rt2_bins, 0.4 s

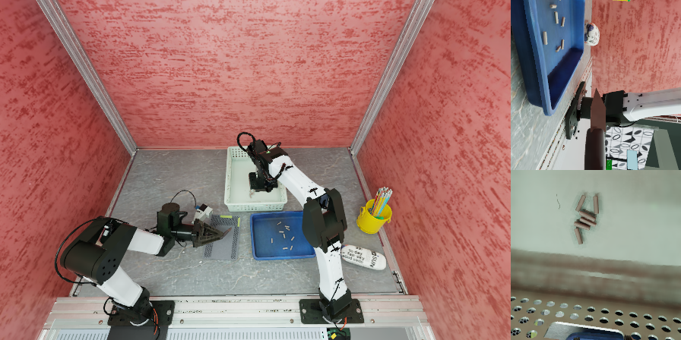R 403 -82 125, 21 12 -97, 13 -99 -10, 24. L 218 65 104, -5 -99 -14, 1 -14 99, 10. Camera -133 -58 888, 64 -1 -77, -1 -100 0

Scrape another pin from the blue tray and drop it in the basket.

0 84 116 123 123 140 125 191 128 128 127 128 128 128 255
